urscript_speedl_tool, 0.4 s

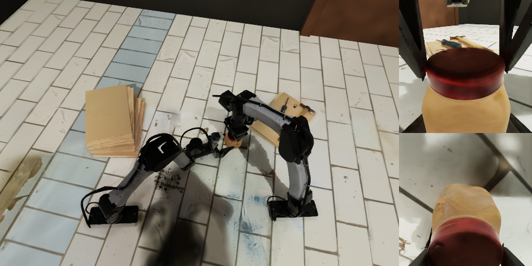R 175 892 522, 3 100 -2, 48 -3 -87, 63. L 155 948 514, 93 -1 36, 36 0 -93, 70. Camera 991, 1 86 51, 100 -1 0

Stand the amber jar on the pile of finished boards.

speedl(in_tool([0.001, -0.001, 0.000, 0.00, 0.00, 0.01]), a=5) # right
rq_move(195) # right
speedl(in_tool([0.000, 0.003, -0.001, 0.00, 0.00, 0.00]), a=5) # left
rq_move(172) # left
